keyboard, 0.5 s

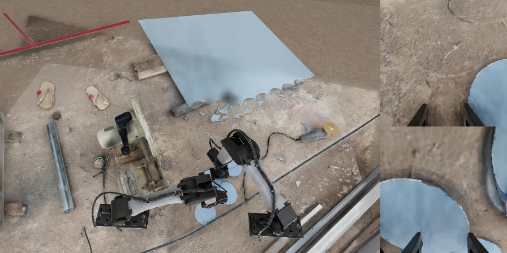R 183 1195 375, 0 100 -6, 99 0 15, 51. L 71 1209 350, -22 62 75, 97 8 22, 41. Camera 1224, 1 85 52, 100 -2 0

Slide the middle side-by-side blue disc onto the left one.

R> d1 r1 s9 e9 x1 L> z2
